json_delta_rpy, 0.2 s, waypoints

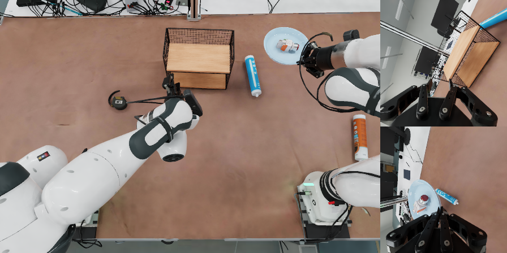R 440 -393 303, 49 25 -84, -75 -38 -55, 4. L 406 94 240, 96 2 -27, -24 -39 -89, 52. Camera -89 22 1038, 35 1 -94, -1 -100 -1

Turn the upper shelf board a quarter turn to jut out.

{"right": {"position": {"x": -7.3, "y": -18.6, "z": 7.3}, "rotation": {"roll": -0.1, "pitch": -0.3, "yaw": 0.0}, "grip": 0.00}, "left": {"position": {"x": 13.9, "y": -64.8, "z": -45.4}, "rotation": {"roll": 13.1, "pitch": -13.5, "yaw": -8.3}}}
